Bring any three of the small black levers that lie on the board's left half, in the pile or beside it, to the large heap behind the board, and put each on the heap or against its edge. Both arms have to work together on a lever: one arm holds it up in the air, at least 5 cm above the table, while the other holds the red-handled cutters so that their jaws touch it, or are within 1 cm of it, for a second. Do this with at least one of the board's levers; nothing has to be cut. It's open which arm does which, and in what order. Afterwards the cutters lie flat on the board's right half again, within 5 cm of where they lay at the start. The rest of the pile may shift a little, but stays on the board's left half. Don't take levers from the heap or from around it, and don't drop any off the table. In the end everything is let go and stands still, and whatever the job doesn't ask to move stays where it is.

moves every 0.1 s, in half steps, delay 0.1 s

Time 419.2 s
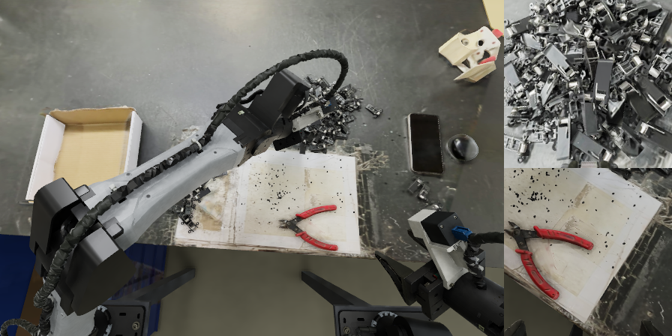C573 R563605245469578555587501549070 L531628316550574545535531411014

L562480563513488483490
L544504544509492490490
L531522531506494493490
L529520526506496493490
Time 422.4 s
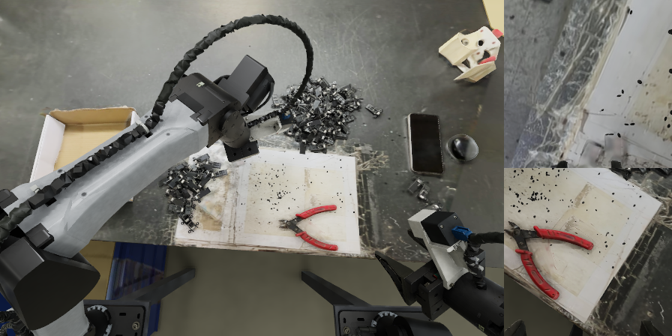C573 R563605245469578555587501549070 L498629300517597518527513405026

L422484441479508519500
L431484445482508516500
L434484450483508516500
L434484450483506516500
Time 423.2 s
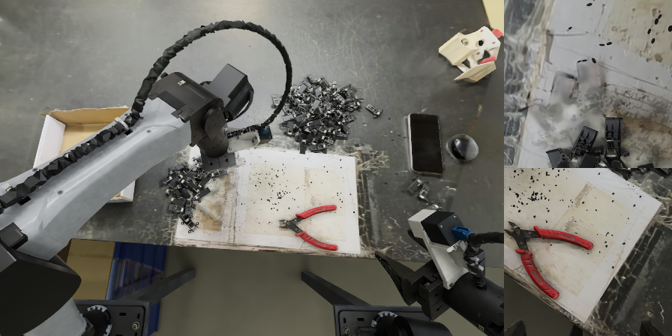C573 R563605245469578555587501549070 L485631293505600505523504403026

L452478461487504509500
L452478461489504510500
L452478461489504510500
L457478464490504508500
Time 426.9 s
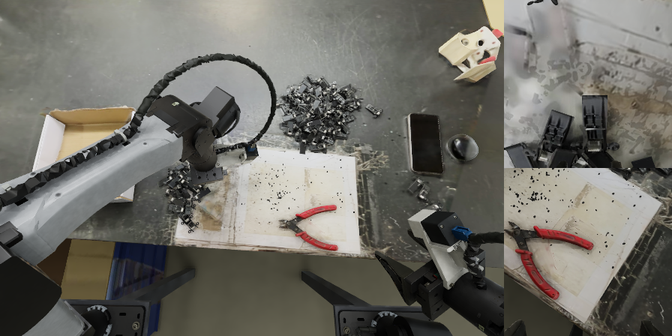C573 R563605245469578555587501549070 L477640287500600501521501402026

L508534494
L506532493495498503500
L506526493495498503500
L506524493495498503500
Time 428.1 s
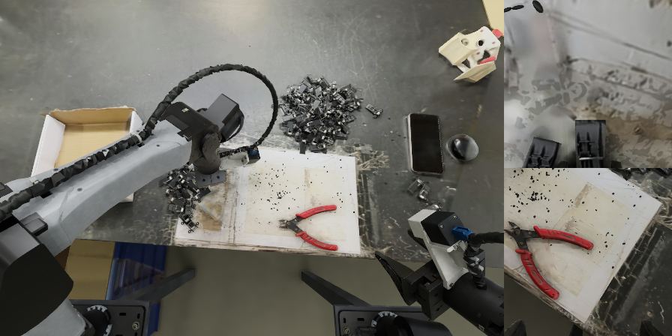C573 R563605245469578555587501549070 L478645286499600499522499402020

L500500498500502500488
L500500500500502500487
L500500500500502500487
hold
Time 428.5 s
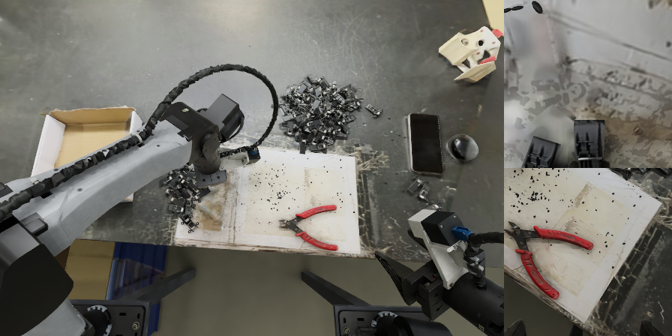C573 R563605245469578555587501549070 L478645286499600499522499402014

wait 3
L500476500
L500452500
L514414510509496488490
L529378524519490476490
L550386539524486469490
L567396554529484466490
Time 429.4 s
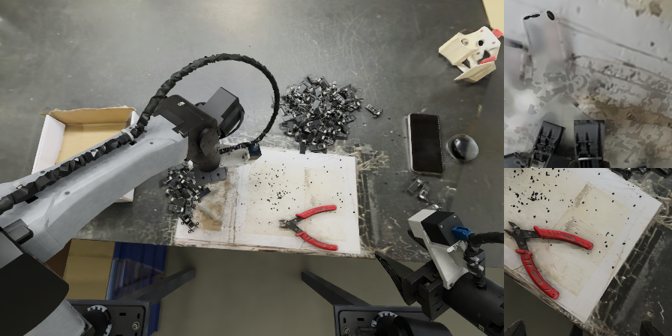C573 R563605245469578555587501549070 L479638287502600501523500403014

L575422562527484466490
L579446561527484468490
L584460569527484468490
L587472572527484468490
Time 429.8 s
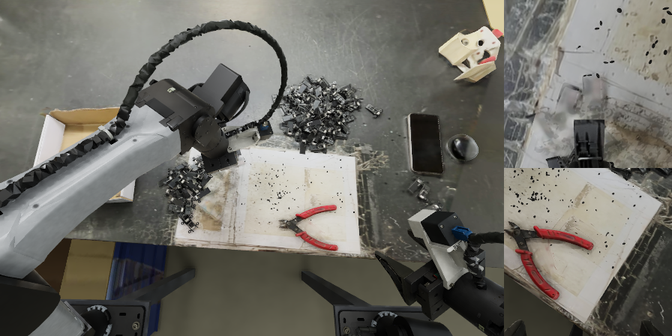C573 R563605245469578555587501549070 L489629294515598513529508405014

L590480576525484467490
L590478576525482465490
L591472581527482466490
L593466581530482464490
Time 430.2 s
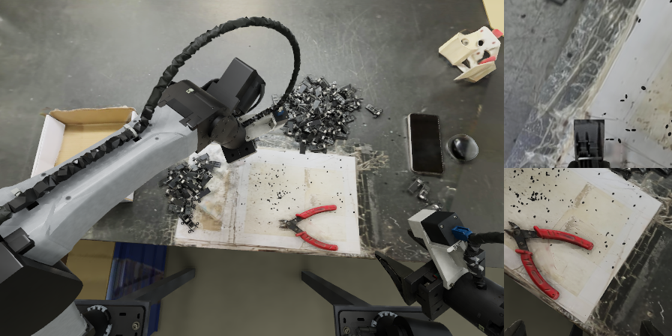C573 R563605245469578555587501549070 L500630303525594523536513408014

L594462584530482462490
L592462583530482462490
L590462585530482464490
L589462587532482463490
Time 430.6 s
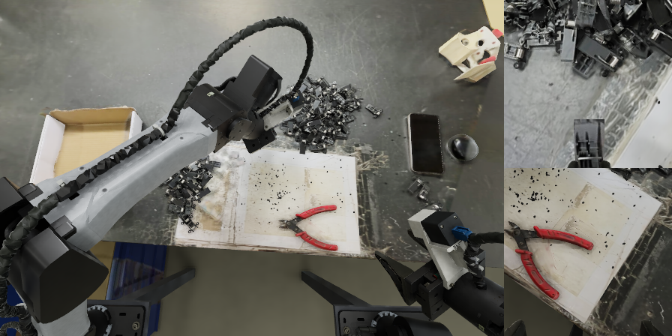C573 R563605245469578555587501549070 L512630312536587534544516412014

L587460586532482465490
L582474583528484470490
L580484584525486473490
L559484569519488480490
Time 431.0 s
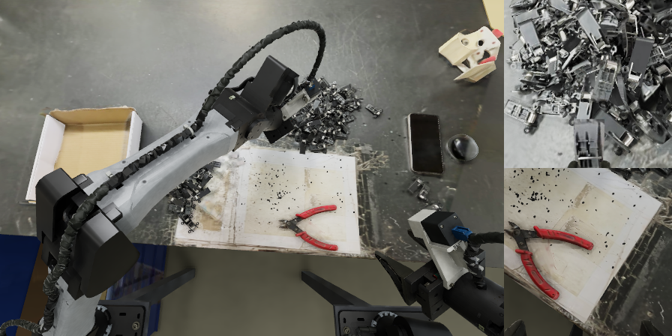C573 R563605245469578555587501549070 L525631321545578543550518415014

L542498554514490485490
L530506545511492490490
L525504539513492491490
L520504534513492491490
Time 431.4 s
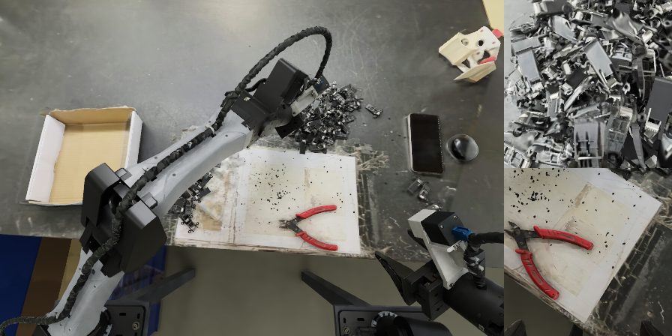C573 R563605245469578555587501549070 L531636327547575546552518417014

L512492526510492492490
L513478524510494492490
L511476523510494492490
L511474523510494492490
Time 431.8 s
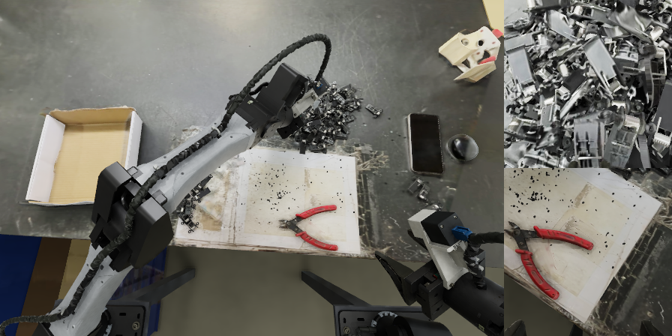C573 R563605245469578555587501549070 L531639327547575546553518417014

L509472521510494492514
L509472521510494492514
L510474519510496492512
L507478514508496494500
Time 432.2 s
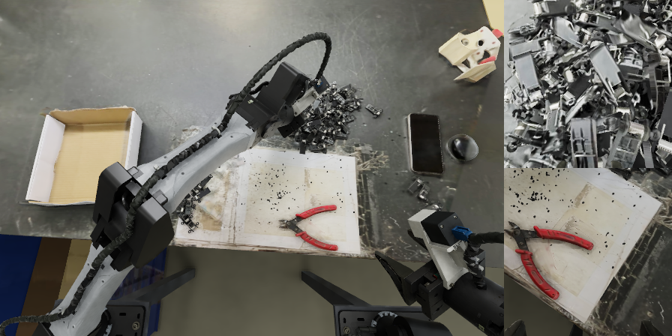C573 R563605245469578555587501549070 L532638329547574548554519418026

L498468501505498497500
L486456488
L470426465500500500540
L454392447500500500540
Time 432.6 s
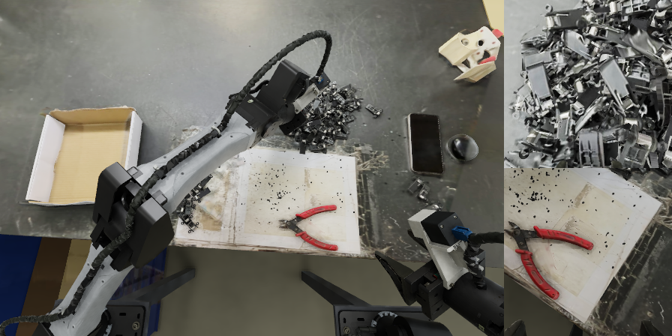C573 R563605245469578555587501549070 L532637329547573550555520419036

L441354433505500495525
L460362455508500492505
L455372449508502492500
L447400439505502495500
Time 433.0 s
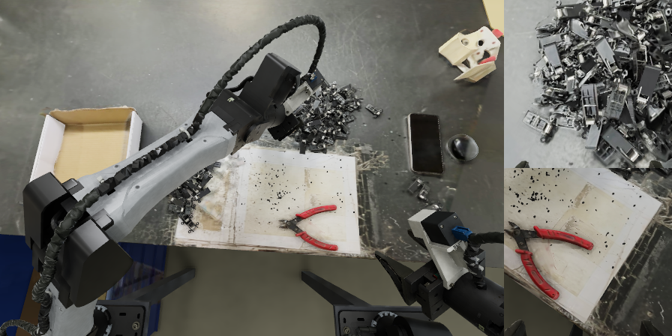C573 R563605245469578555587501549070 L525622322547572551556520420070

L425426415
L425418415
L431406423
L442416436
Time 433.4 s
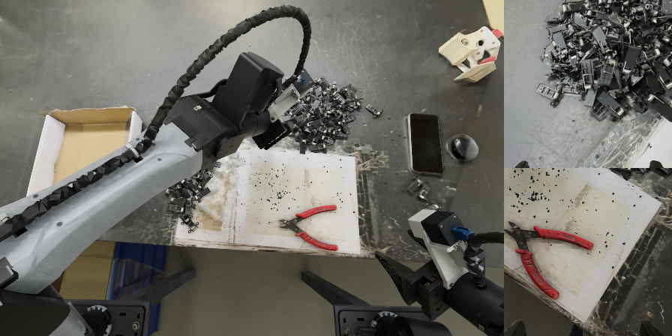C573 R563605245469578555587501549070 L515612311547572551556520420070

L449440442
L463470458
L473492468495502503500
L481500477495502505500
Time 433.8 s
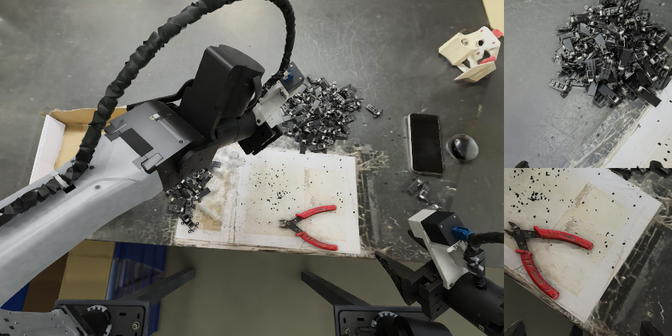C573 R563605245469578555587501549070 L510603306549569553556521420070

L481498479
L483496479
L484494482
L486492484
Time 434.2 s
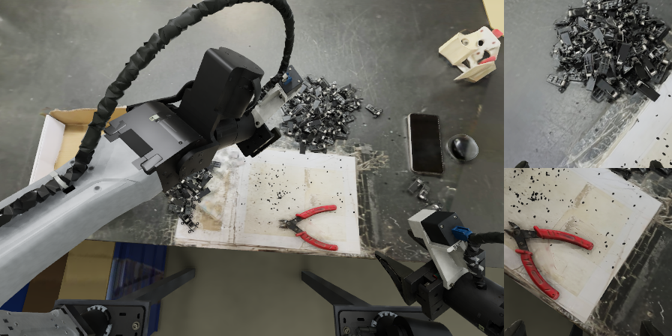C573 R563605245469578555587501549070 L509604305548571552556521420070

L490488489
L495490495
L496498499
L498504500
